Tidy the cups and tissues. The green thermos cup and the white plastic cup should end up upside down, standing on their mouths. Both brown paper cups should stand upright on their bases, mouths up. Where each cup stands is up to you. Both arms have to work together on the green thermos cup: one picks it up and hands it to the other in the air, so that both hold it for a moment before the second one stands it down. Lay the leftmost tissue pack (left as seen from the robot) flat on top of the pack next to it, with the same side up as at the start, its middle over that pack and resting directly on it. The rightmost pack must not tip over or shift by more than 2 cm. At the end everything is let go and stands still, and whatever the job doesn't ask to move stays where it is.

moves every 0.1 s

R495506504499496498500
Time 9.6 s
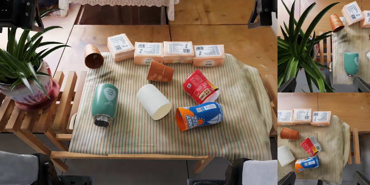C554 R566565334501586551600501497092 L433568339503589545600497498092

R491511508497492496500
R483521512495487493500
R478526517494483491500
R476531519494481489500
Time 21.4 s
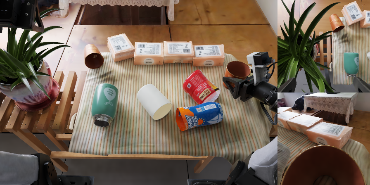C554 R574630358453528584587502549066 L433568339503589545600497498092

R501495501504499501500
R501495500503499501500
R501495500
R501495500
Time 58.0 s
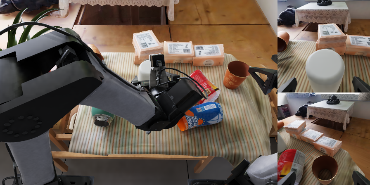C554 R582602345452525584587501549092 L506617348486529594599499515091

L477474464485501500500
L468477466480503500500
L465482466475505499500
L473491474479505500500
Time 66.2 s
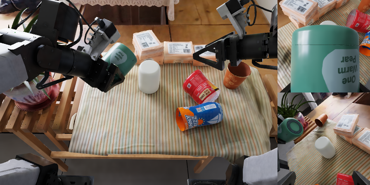C554 R534592345419544538556539573092 L481601334554573542572486432078

R464498500480492504500 L523463515517521487500
R462497500480491504500 L523464515518522487500
R465497500481492503500 L522466514518521487500
R464497499481492503500 L521470513518521487500
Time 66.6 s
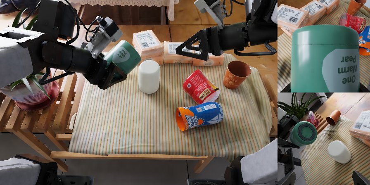C554 R522590345414546522546552572092 L483601337564567537560486421078

R466497498481492503500 L521473511518521487500
R467497499482492503500 L519477510516520488500
R476499499486495502500 L517478506514517489500
R480498498487496502500 L514481505512515490500
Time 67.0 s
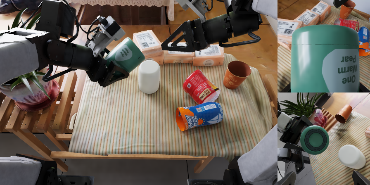C554 R513588345412546510540561569092 L486601340573560533548490413078

R483497499488496502500 L512482504512514490500
R482496501489496503500 L511485504510513491500
R483497500490496503500 L510486503509512491500
R485498498490496503500 L510486501508511492500
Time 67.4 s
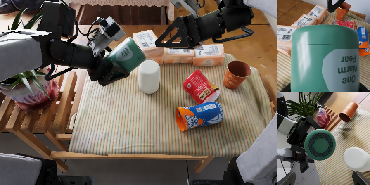C554 R509587345411546504537565566092 L486602342577557530541492409078

R486496499491497503500 L510484500508510492500
R486496499492497503500 L509485500507510492500
R486496499492497504500 L509485500507510492500
R486496499492497504500 L508486500506509492500
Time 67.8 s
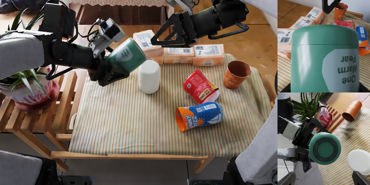C554 R507586345411546501535567565092 L487603343579555528537494407078

R490498499493497504500 L508484499506508493500
R492499499493498503500 L508482499506507493500
R494499498494498503500 L508482498505506493500
R494499499495498503500 L508482499504505494500
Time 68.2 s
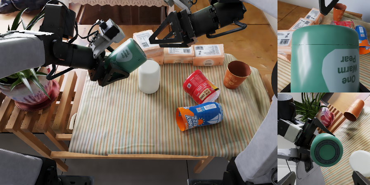C554 R506585345411545499534569564092 L487603343580554527535495406078

R494499499496499503500 L508483498504505494500
R494500499496499503500 L508483498504505494500
R495500499497499502500 L507484499504505494500
R497500499497499501500 L505486499503504496500
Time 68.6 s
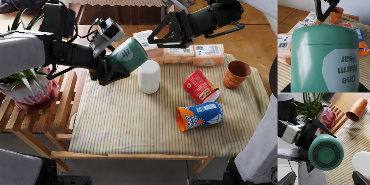C554 R505585345410544497532571562092 L488602342583550525532495405078

L504488500502502497500
L502491501
L501492502
L500494502
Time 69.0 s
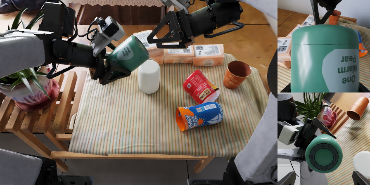C554 R504585345410543496532572561092 L489600342584549524530495405078

L500495502
L500497501
hold
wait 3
R492502500
